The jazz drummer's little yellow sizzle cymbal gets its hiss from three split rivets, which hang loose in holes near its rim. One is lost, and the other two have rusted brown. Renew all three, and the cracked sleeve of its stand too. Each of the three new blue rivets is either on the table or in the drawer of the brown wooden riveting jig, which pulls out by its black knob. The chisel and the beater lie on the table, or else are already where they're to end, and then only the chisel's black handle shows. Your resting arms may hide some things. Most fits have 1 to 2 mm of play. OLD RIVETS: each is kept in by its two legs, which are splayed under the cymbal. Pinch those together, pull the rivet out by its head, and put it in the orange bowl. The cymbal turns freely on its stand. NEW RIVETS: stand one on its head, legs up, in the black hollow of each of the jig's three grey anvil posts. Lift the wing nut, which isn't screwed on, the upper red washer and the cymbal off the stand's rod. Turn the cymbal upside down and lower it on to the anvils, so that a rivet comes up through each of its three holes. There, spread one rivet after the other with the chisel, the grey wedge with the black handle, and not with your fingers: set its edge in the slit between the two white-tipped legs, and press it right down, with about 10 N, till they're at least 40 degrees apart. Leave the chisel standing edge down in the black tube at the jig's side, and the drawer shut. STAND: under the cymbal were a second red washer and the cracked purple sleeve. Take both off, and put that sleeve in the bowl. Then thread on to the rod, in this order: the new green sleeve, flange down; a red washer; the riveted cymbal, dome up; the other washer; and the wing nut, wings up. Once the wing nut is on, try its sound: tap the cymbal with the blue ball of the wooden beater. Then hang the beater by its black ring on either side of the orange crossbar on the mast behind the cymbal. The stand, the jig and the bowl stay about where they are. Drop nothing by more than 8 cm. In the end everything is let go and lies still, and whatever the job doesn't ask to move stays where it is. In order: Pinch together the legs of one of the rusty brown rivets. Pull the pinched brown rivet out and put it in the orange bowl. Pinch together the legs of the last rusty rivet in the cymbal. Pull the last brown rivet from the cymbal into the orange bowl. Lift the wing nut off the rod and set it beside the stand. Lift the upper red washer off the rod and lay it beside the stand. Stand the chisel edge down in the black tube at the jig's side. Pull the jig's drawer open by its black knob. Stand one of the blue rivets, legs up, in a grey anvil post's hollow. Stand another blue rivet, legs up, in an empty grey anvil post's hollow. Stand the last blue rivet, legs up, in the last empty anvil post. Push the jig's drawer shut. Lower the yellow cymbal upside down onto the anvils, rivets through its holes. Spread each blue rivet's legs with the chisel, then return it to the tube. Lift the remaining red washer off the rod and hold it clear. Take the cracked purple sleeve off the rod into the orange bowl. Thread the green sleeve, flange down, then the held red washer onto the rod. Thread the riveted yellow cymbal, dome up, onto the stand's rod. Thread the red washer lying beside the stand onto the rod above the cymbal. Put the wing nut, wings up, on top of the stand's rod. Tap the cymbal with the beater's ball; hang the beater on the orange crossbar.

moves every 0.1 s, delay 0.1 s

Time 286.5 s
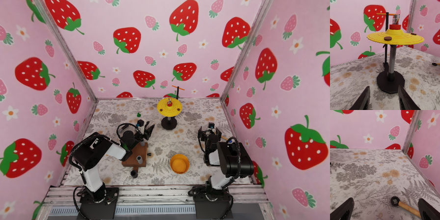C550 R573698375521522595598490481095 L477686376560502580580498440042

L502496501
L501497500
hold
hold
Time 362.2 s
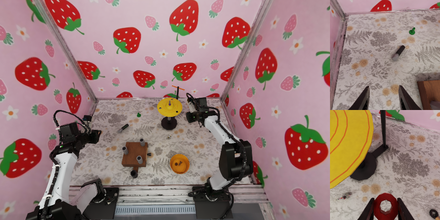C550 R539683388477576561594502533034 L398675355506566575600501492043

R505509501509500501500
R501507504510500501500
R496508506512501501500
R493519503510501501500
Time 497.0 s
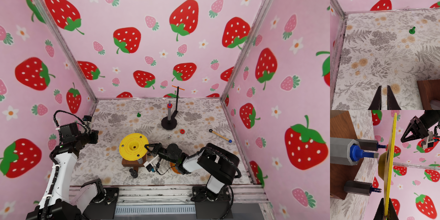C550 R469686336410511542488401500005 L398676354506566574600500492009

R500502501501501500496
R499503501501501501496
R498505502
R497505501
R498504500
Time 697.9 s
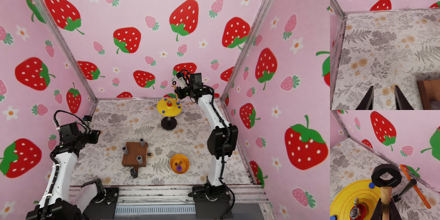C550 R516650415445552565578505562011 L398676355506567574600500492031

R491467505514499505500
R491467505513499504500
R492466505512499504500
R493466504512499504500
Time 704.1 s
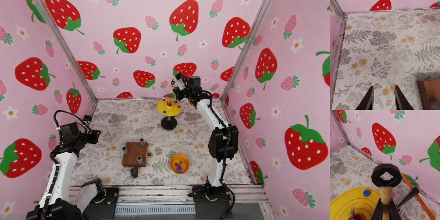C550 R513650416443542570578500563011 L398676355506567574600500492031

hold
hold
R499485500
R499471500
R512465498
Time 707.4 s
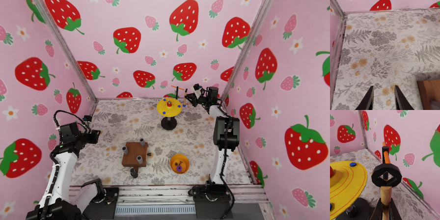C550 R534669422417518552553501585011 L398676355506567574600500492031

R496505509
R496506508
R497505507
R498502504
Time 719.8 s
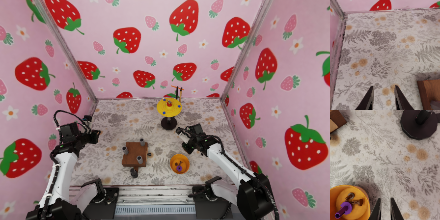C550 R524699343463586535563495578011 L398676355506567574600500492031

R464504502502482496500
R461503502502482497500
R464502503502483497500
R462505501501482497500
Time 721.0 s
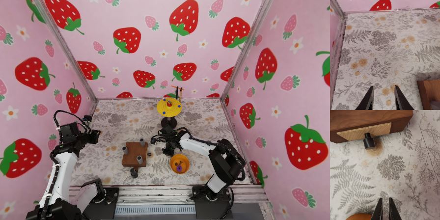C550 R495710339464593510520497598011 L398676355506567574600500492031

R471516490497485498500
R480520491497489498500
R481522492497491499500
R482516496498493500500
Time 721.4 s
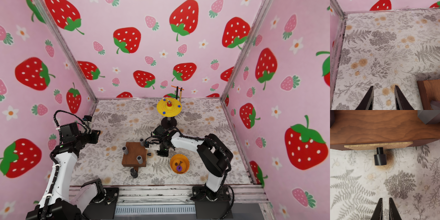C550 R488716337467594503508500600011 L398676355506567574600500492031

R484506498500494502500
R486499500501495503500
R482497500501496503500
R479498499500497502500
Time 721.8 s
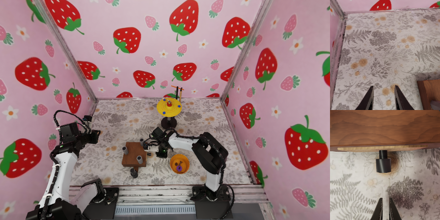C550 R486719337468595501506501600011 L398676355506567574600500492031

R476499499500497502500
R481501498
R485502498
R486501498
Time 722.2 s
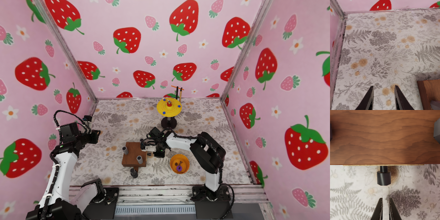C550 R482719337467594502504500600011 L398676355506567574600500492031

R484501498
R483501498
R484502498499498500500
R488502498
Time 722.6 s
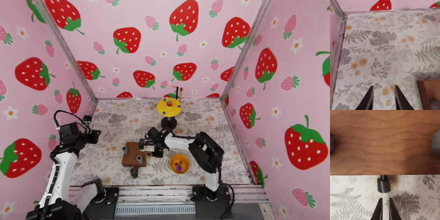C550 R479718337466594502504500600011 L398676355506567574600500492031

R491502497
R493502497
R494502497
R494503497
R494503497
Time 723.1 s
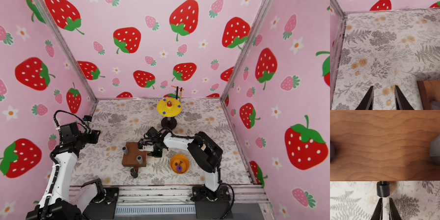C550 R478718337465594502504499600011 L398676355506567574600500492031

R495502497
R498502497
R498500498
R498500499
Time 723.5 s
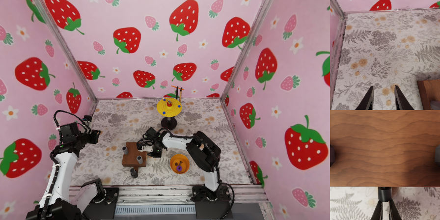C550 R477719337466594501503500600011 L398676355506567574600500492031

R498500499
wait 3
R498499500
R498499500
R498499500
hold
R509488501500501501500
R519476503501502501500
R532471506502508503500
R544467508504514504500
R545476508504515503500
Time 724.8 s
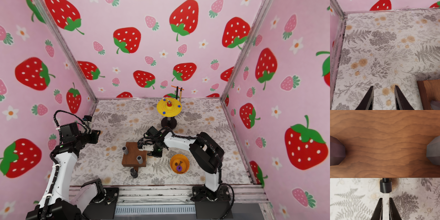C550 R481712337463593503507499600011 L398676355506567574600500492031

R545483508504517503500
R545487509505519503500
R543489510505518502500
R544484513506520503500
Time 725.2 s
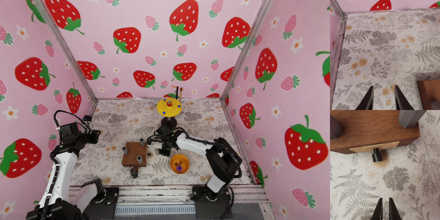C550 R492708338460591510520498598011 L398676355506567574600500492031

R544482515507521503500
R542487512506519502500
R544486512506520502500
R546487512506521503500
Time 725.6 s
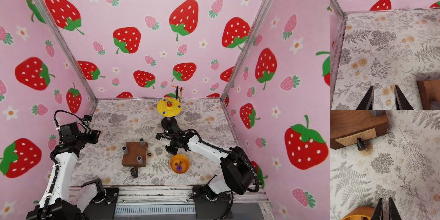C550 R502702341458588522537495593011 L398676355506567574600500492031

R544490510505519502500
R545488510505520502500
R546488509505520502500
R544492507504519501500
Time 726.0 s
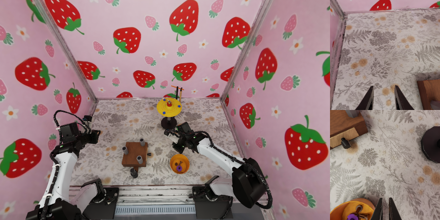C550 R514696345458584535555493583011 L398676355506567574600500492031

R547491505504519502500
R548491505503520502500
R544494503502518501500
R543493502502518502500
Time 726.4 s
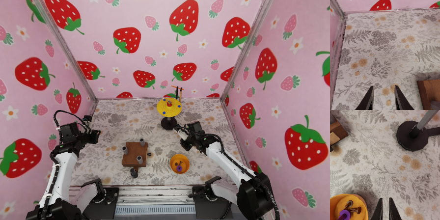C550 R527690349462580547570491571011 L398676355506567574600500492031

R544493501502519503500
R542495500501518503500
R542493500502518503500
R542493500502518504500
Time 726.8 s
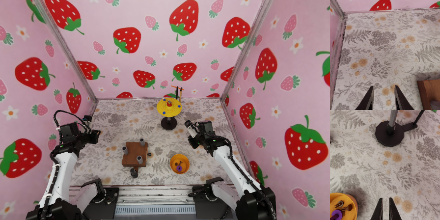C550 R538686351468576556581492558011 L398676355506567574600500492031

R539495500502517503500
R540492501503517504500
R540491501503518504500
R537492501502516504500
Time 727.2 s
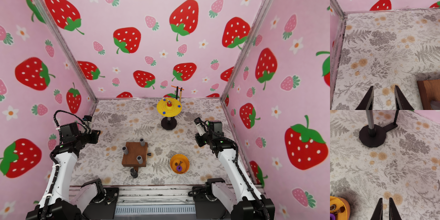C550 R550683353475573564590494542011 L398676355506567574600500492031

R536489501503516504500
R533487502504515504500
R533484503505515503500
R527484503505512502500
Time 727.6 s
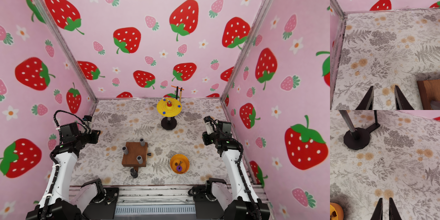C550 R559681354481571567595498530011 L398676355506567574600500492031

R523484503505510502500
R520486502505509501500
R518489501504509501500
R516490501504508501500
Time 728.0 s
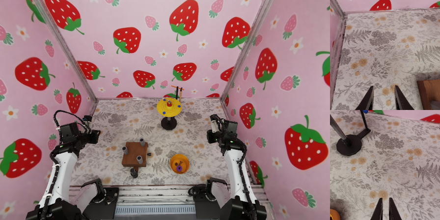C550 R565678355485569571598500521011 L398676355506567574600500492031

R516490502504508500500
R517489502504508500500
R517489503504507500500
R517489503504507499500
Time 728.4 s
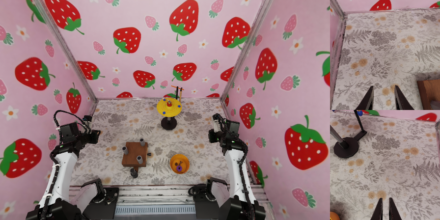C550 R567677356487568572599502516011 L398676355506567574600500492031

R513491502504506499500
R510492501504504499500
R509493501503504498500
R509493501503504498500
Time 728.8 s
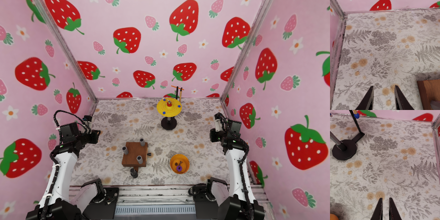C550 R569677356488568572599502514011 L398676355506567574600500492031

R509493501503504498500
R509493501503504498500
R508494501503503498500
R507494501503503498500
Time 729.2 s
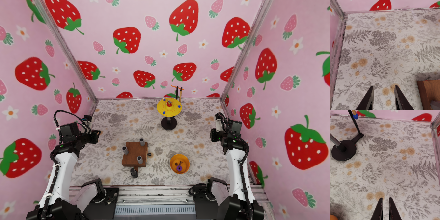C550 R569676356489568573599502513011 L398676355506567574600500492031

R504495500502502498500
R503497500
hold
hold
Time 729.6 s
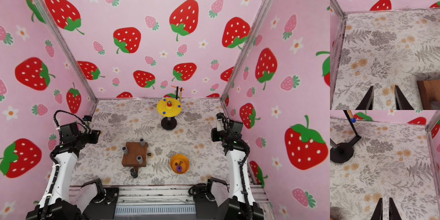C550 R571675356491566575599500511011 L398676355506567574600500492031

hold
hold
R499501500500500500540 L500500499500500500540
R499501500500500500540 L500500500500500500540
R499501500500500500540 L500500500500500500540
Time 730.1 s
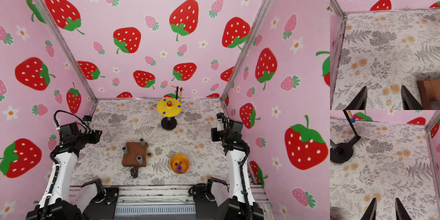C550 R571675356492566575599500511039 L398676355506567574600500492061

R499501500500499500540 L500500500500500500524
R499501499500499500537 L500500500500500500514
R499501499500499500517
hold
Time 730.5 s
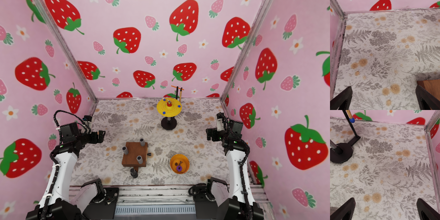C550 R571675356492566575599500510093 L398676355506567574600500492094

hold
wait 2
R499502500
R499502500
R499502500
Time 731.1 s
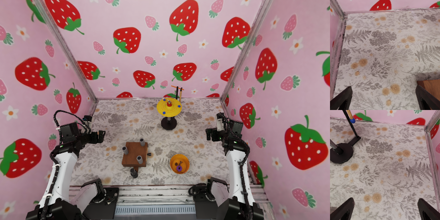C550 R571674356492566575599500511095 L398676355506567574600500492094

R500502500
R500503499
R500502499
R500502499
R500502499
R500502499
R500502499
hold
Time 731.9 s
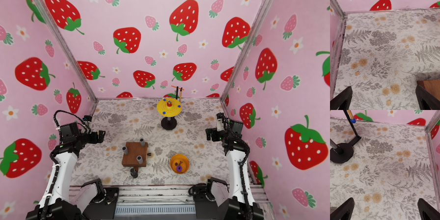C550 R571674356492566575599500511095 L398676355506567574600500492094

hold
hold
hold
hold
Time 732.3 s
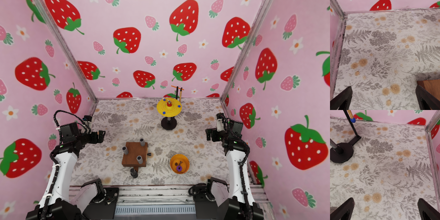C550 R571675356492566575599500511095 L398676355506567574600500492094

hold
hold
hold
hold
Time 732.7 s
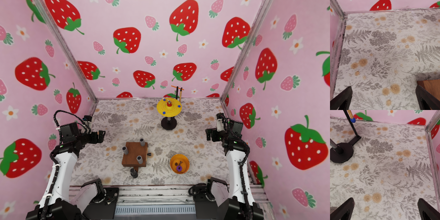C550 R571675356492566575599500511095 L398676355506567574600500492094

hold
hold
hold
hold
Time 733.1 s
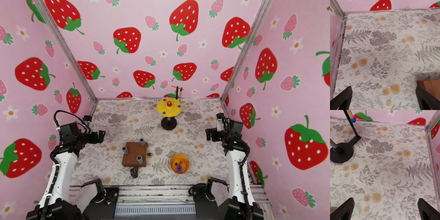C550 R571675356492566575599500511095 L398676355506567574600500492094

done
